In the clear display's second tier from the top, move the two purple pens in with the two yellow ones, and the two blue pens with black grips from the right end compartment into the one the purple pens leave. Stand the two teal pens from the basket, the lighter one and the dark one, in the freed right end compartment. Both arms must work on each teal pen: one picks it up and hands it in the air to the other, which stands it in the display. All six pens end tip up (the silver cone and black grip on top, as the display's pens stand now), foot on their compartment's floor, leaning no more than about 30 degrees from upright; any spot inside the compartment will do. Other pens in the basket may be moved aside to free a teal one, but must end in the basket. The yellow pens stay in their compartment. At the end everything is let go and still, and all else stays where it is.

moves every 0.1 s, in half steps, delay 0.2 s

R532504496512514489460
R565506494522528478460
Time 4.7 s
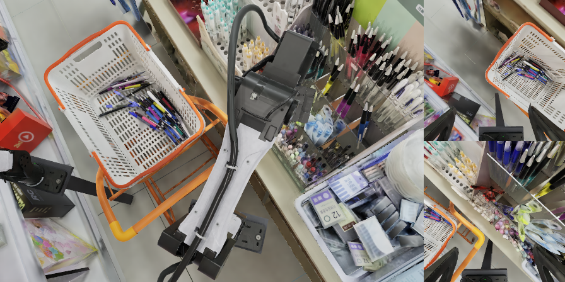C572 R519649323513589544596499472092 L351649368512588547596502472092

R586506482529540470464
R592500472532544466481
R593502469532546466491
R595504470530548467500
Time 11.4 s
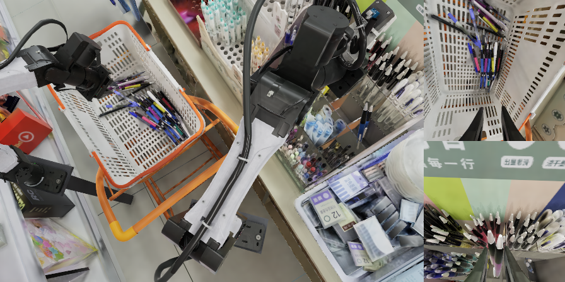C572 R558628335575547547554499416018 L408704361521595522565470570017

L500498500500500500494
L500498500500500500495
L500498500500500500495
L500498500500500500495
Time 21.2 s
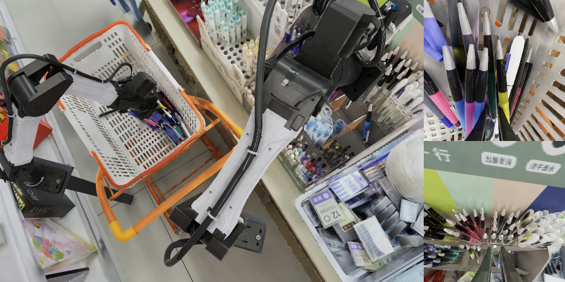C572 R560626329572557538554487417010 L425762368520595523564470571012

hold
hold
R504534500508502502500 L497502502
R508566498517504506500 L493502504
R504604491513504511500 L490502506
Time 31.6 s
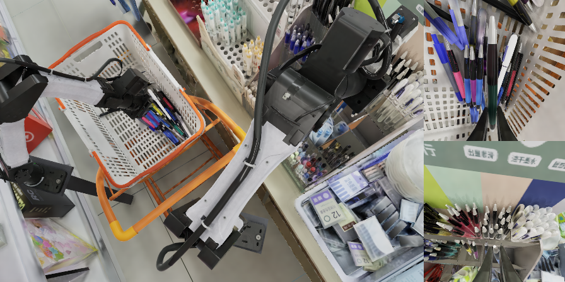C572 R562628326571557541555492417008 L422750364520595523564470571010

R500608488514510517500
R497604486511508512500
R494604485507506508500
R494590485501504506500
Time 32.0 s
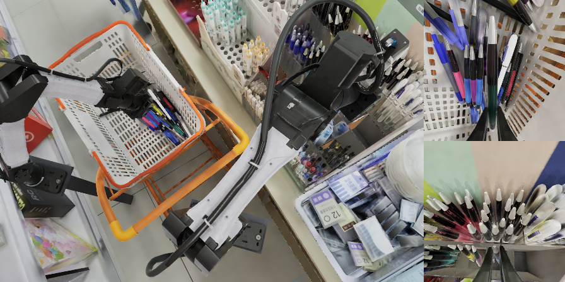C572 R563642327570557543553500415008 L422750364520595523564470571010

R496574484498502505500
R497548486
R496532484
R496528484
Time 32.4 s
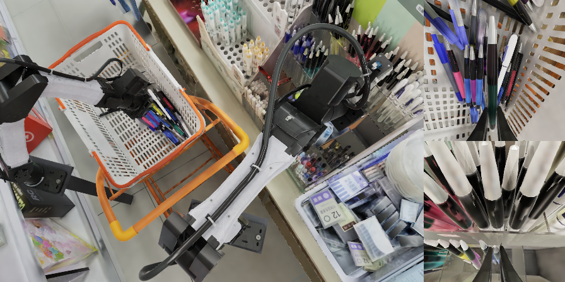C572 R563654326569558544553501415008 L422750364520595523564470571010

R497528486498502505500
R498530488497502506514
R498530488497502506510
R500526488497502506500
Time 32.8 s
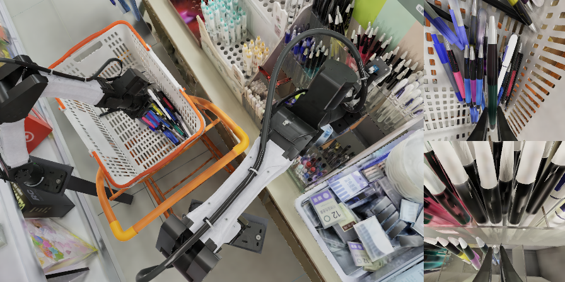C572 R562654326570557544553502415015 L422750364520595523564470571010

R500520488498504505500
R500518488498504505500
R500516491
R501508493
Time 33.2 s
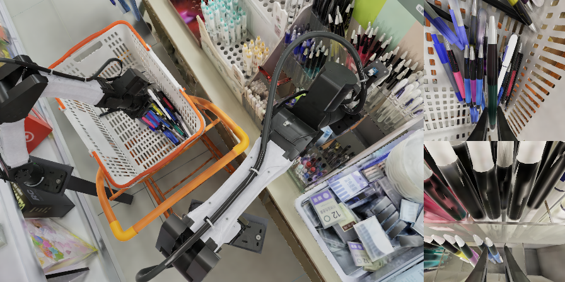C572 R562656325569558544552502415017 L422750364520595523564470571010

R483486482 L508462486508508498500
R465464474 L516424471517516497500
R449438471501500497512 L530394467535532492500
R447412475506498490512 L536386478551546490500
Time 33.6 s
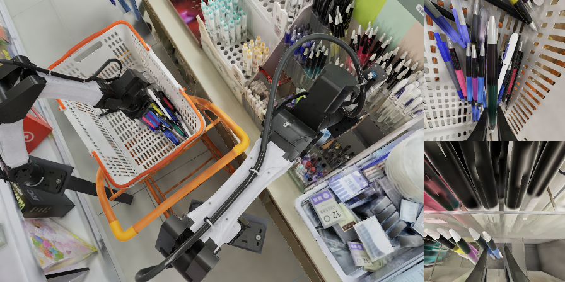C572 R559658321566563541551502414020 L424742360524594525567465566010

R419406486516476484506 L531392483564558492500
R391416489523454480500 L527396483571566497500
R363440496524436482500 L529394482575570499500
R345472506519424485500 L532392480578572500500
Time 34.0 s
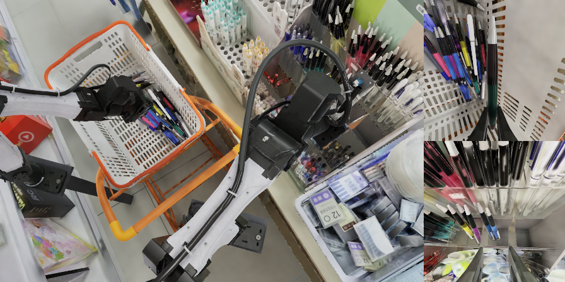C572 R546646316566554553560506420029 L432722355546578543575440529010

R347498521514420492500 L538396479581572501500
R348510527511418496500 L546402476582574503500
R346516531511416499500 L560412471582574503500
R341524531512416500500 L574416464581576501500
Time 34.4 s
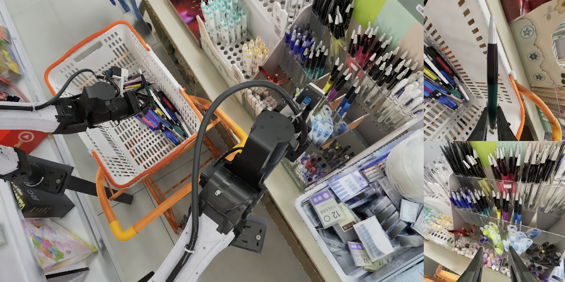C572 R522643315544543579585509448029 L440702351569553550570432476010

R338524530513418502500 L591424454582578500500
R339518528516420500500 L608426451583580497500
R362516528516432500500 L630430450585580496500
R384518530512442500500 L642434451584582495500
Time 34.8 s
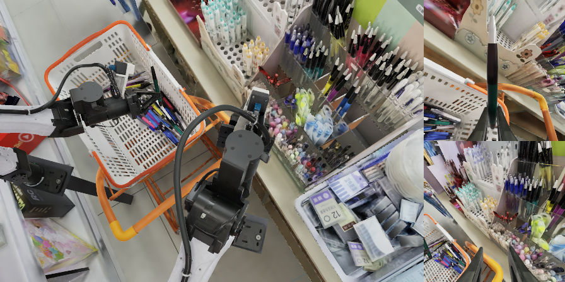C572 R500648317511538592598512483029 L451689346586533539552445434010

R425520542505464502500 L646434446585582492500
R455518550503482501500 L645430444586584486500
R477516538498494501500 L619442447571568488500
R493514520 L595460452555554492500
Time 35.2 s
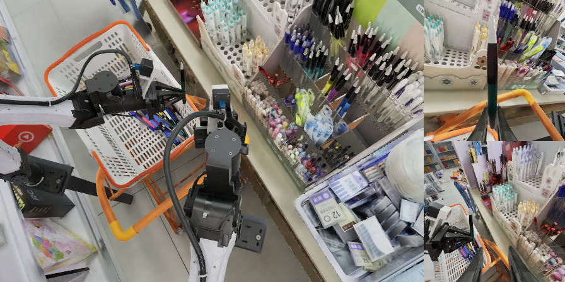C572 R486650323487531594599512509029 L473678340598518513517475405010

R499502507 L558484468536534494500
R497498504 L534496483522522495500
R496498505 L519508494512512498500
R496498505 L516508500508508498500
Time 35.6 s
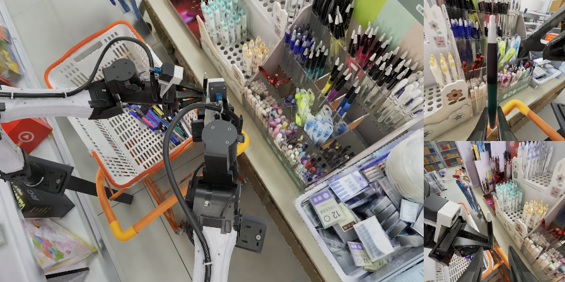C572 R486652325487533594599513509029 L483672334599514495496495400010

R497498504 L516506505506504499500
L516506505506504499500
L512506505
L506504503
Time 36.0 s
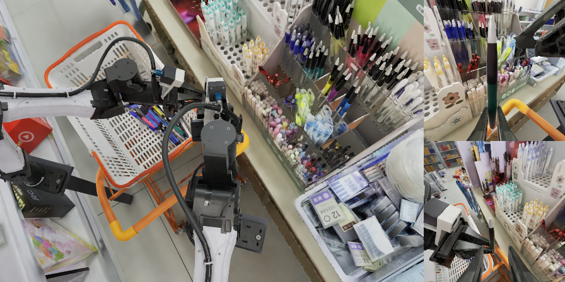C572 R485652325487533594599513509029 L484672334599513493493497400010

L504500503
L502498503
L502498503
hold
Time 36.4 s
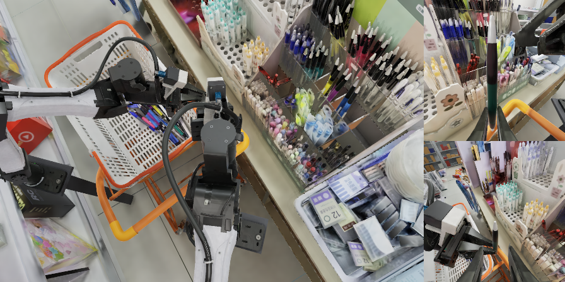C572 R485652326487533594599513509029 L485673334599513492492499400010

hold
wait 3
R497502515499498498500
R495506532501498497500
R494512538
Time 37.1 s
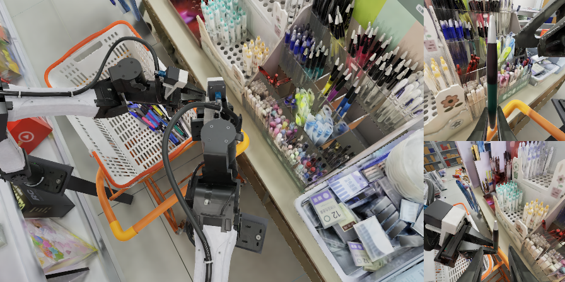C572 R485652327487532594599512510029 L485673334599513492492499400010

R496516534
R499518523
R503520517
R503518510
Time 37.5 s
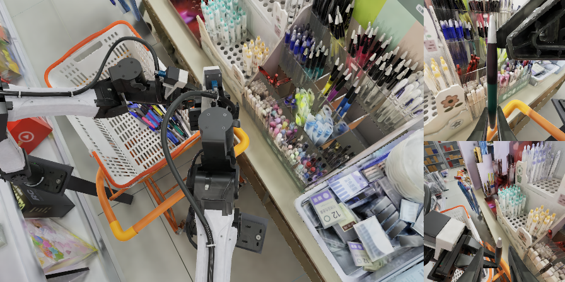C572 R484652333486531594599511511029 L485673334599513492492499400010

R501514506
R502512503497500499494
R503512501497500499494
R502510499497500499489
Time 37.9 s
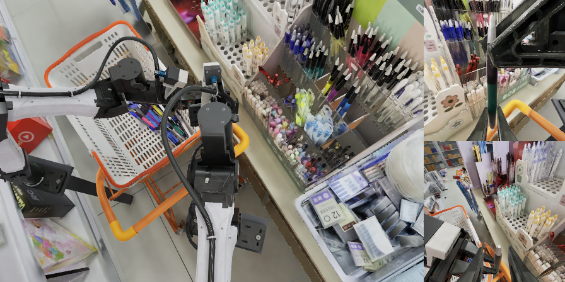C572 R484653334486532594599511511026 L485673334599513492492499400010

R503508498498502501489
R503508498498502501490
R501508497498500501492
R498506497498498501494
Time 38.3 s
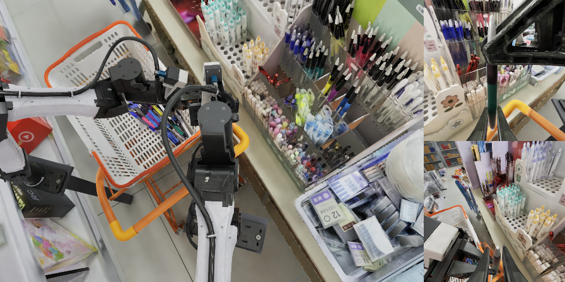C572 R484653335488532594599511509011 L485673334599513492492499400010

R498506497498498501494
R496506497498498501495
R495508498498498501495
R495506498498498501504 L498496501500498500519
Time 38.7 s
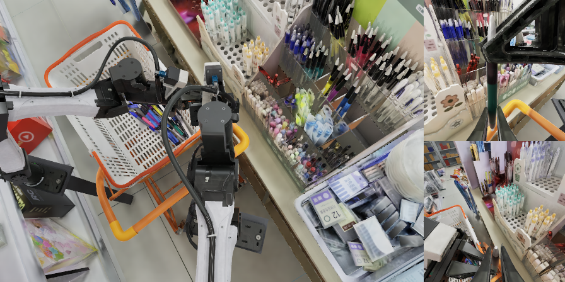C572 R484654335488532594599511509010 L485673334599513492492499400010

R497504499 L498496501499498498519
L498494501499500498511
R503494501 L498496501
R504494500 L499496498
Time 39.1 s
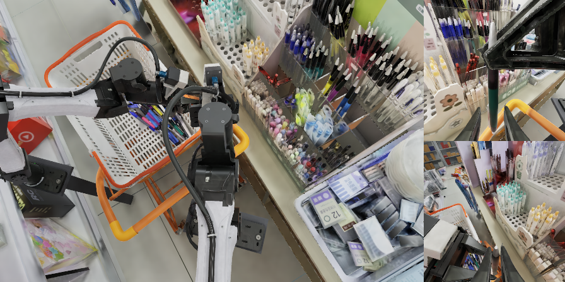C572 R484655334486533593599512510010 L485674334599514491491499400028

R504494500 L499496498
R520478498 L471494502
R534464495 L443492504
R568430478501516497500 L413508512487486505500
R592402465502526495500 L399518520474474507500
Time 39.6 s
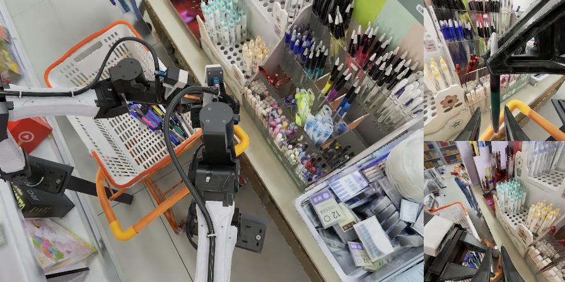C572 R488656333489538592599513506010 L481674334599513493493498400028

R610390455502534492500 L393540530455456514500
R614390455503536489500 L390564541442440519500
R614398455500534488500 L388578550432428522500
R614404455496534489500 L387582556428422522500
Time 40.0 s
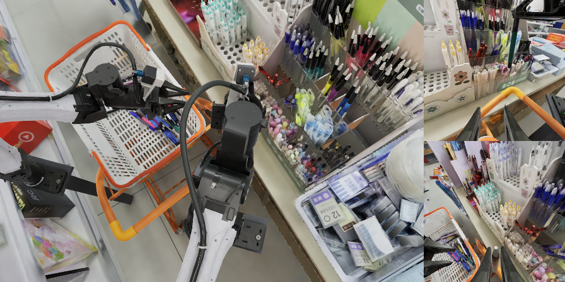C572 R504644326508541591598512486010 L467678336598519506509482402028

R614408455495534487500 L392588553427420520500
R615412456495532487500 L399592549428418519500
R621428458492538486500 L411600542428416519494
R625440461490544485500 L423602534428416519494
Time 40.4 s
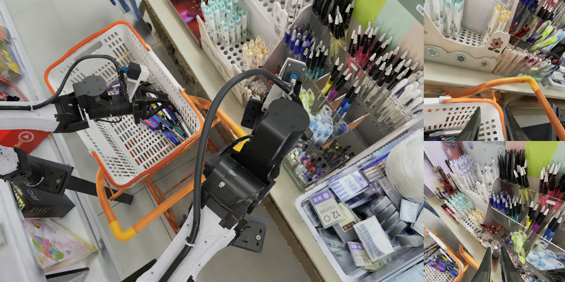C572 R528630318533547582591509459010 L450693344584543533553452430027

R630458462487552484500 L435602527430416518489
R641470458483562486500 L453600519431416516489
R636480461485558485500 L475600516433416515490
R629484465489554488500 L484602513434416514493
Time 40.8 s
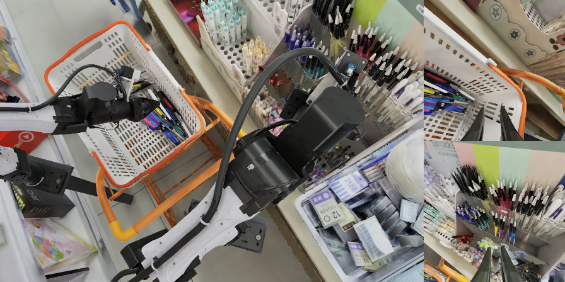C572 R546627316550552570580503441010 L441708347561567542579446472013

R608492477494538490500 L490604508436416513495
R592494488497524490500 L492608502436416513495
R557488491500514491500 L496610497440422511500
R531480494502508492500 L501612493444428510500
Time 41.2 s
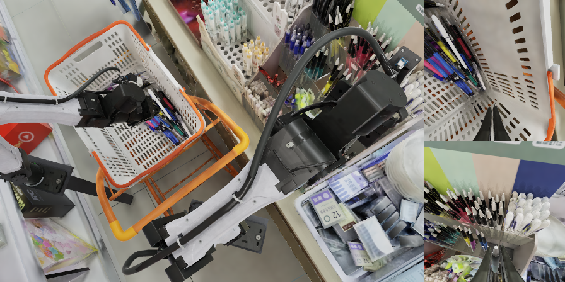C572 R563630314563555555567497426010 L438726349534588535587457524000

R515470494504506491500 L505620488457446505500
R512470493504504491500 L510624485470460503504
R512470493504504491500 L510622481477474504500
R512470493503504489500 L512616480481480506500
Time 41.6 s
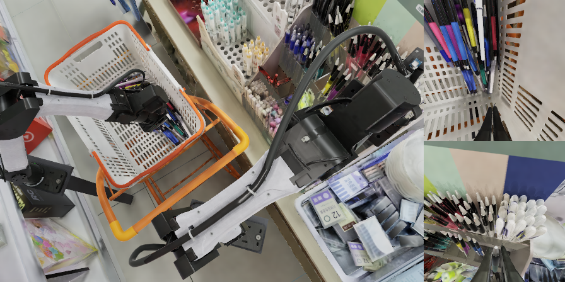C572 R566632314563556554566497425010 L440744348521595522576470557000

R509476495502504492500 L509594488486488503500
R506488494 L508576493492492502500
R504494495 L501546493495496503500
L496526493
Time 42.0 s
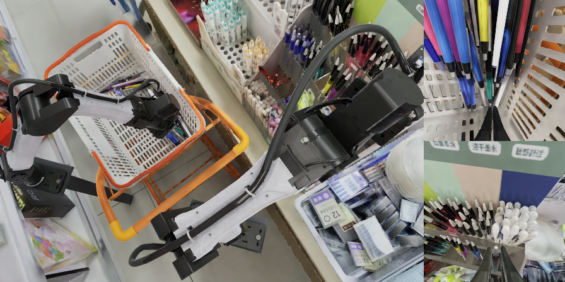C572 R567628314566552553565496424010 L443760348518597518571475565000

L493516492
L493514492
L491516491
L492514490
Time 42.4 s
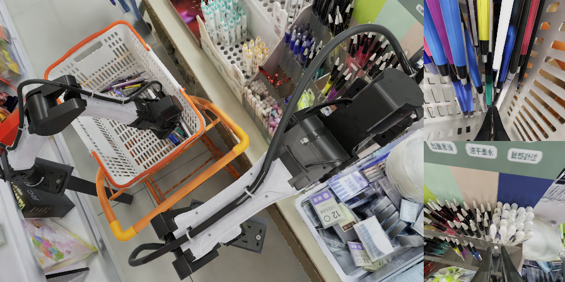C572 R567628313567552553564495424010 L443761348518597518570475566000

L493510492
L497506495
L497502495
L498502497
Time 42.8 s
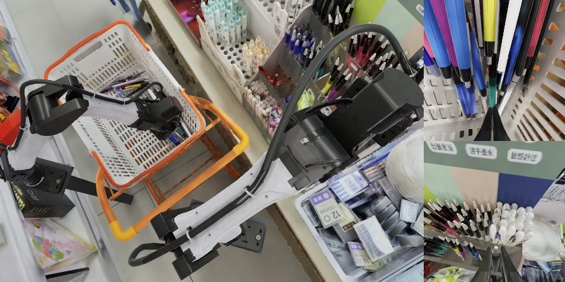C572 R567628313567552553564495424010 L443763347517597517571476567000

hold
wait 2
R502534503 L498510501500506500500
R505566504 L500518500500510500500
R498608501497500506500 L501522502500510500500
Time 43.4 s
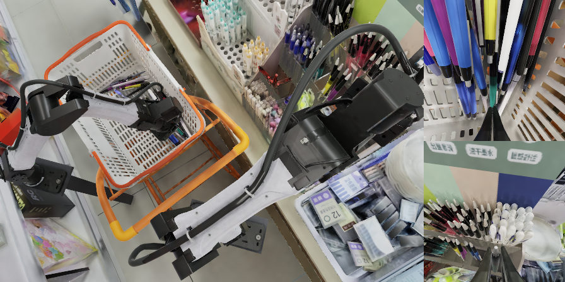C572 R568627314568549554564495423010 L443763347517597517571477566000

R492622498496500509500 L502520503500508500500
R488620495497500506500 L506516506502506499500
R484618493497500506500 L507512508
R484602493497500506500 L504510507
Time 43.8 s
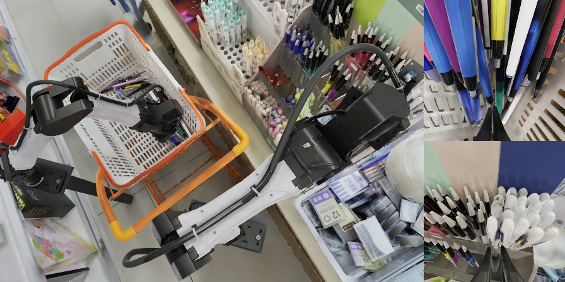C572 R570643315568549554564495423010 L442767346517597515573478565000

R487602493494500510500 L501506506
R488572495495500507500 L505500509
R487550493497500506500 L504500507
R487532493 L502500508
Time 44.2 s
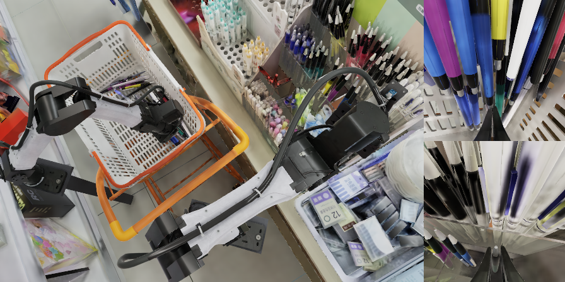C572 R570655315568551553564495423010 L442768346516598515573478565000

R485526494 L502500508
R485524494499500503514 L501500506
R487522493499500503507 L500500504
R487522493
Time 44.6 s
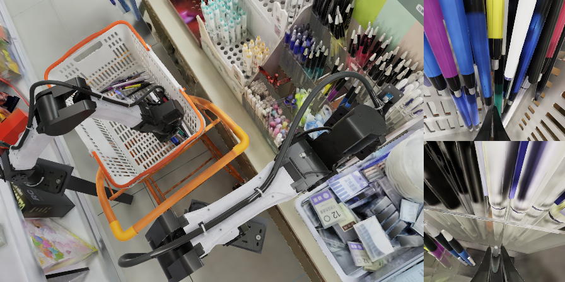C572 R570657315568551553564495423014 L443768346517597515574477564000

R488522495
R488522495
R489516497
R492514498
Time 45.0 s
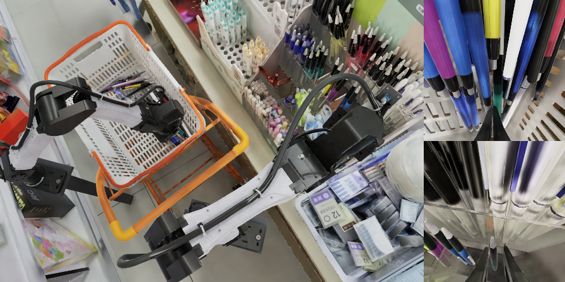C572 R569658314568550553564495423017 L443768346517597515574477563000

R475492489 L497504499
R459470479 L496508497
R443446476499502503513 L492512493
R444422481505504497513 L486514492
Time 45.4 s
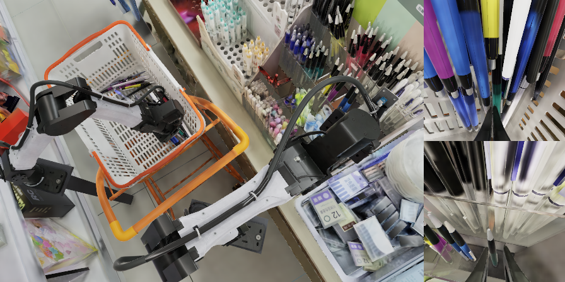C572 R565658312566553552564495423017 L444768347518597516574476563000

R439406497513514490506 L479512487
R431406508519524489500 L470514483
R457432505517524493500 L467500482497498506500
R490452494511522496500 L473484485497498506500
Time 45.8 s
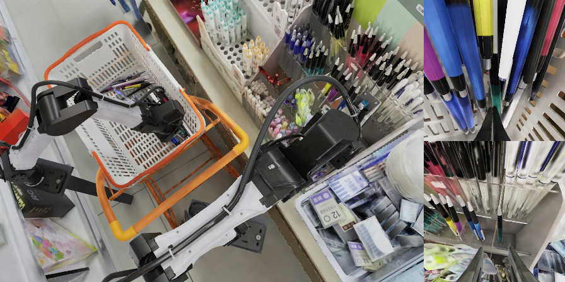C572 R552650311568553551562496422029 L443769346519597516574475563000

R509468491508516498500 L485474494497498504516
R505472497506508499500 L496468505499498503516
R501472502505504497500 L507472512502498499509
R500472504505502497500 L517478518
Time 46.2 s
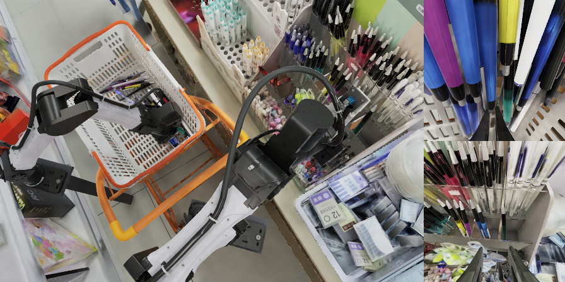C572 R551648310572551547556498417029 L441770345516598515574478563015

R500478504 L519478517
R500488504 L510482513
R499496503 L498488508
L498490508
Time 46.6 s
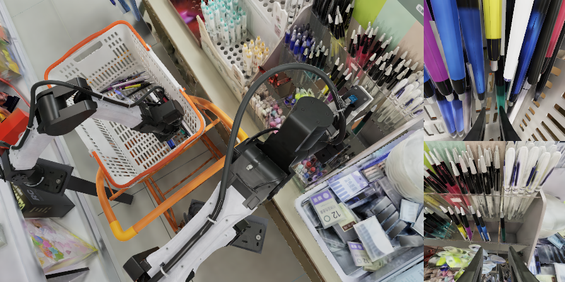C572 R552645310573549547555499416029 L443769347518597516574476563015

L499488507
L501490506
L503490505
L505488504
